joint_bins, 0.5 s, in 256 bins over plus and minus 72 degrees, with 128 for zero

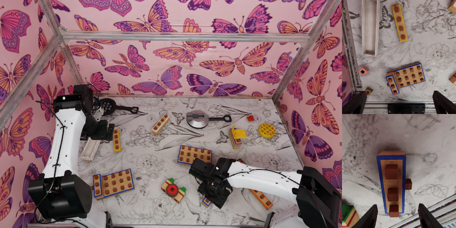R joints 56 89 54 -57 0 97, 133 -100 52, -2 -3 -100, -64 -77 3, 58. L joints 8 91 96 -85 1 8, 301 343 227, 18 0 -98, -1 -100 0, 95. Camera -116 71 879, 64 -1 -77, 0 -100 1

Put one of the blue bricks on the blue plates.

128 130 123 135 128 127 156 128 128 128 128 128 128 255
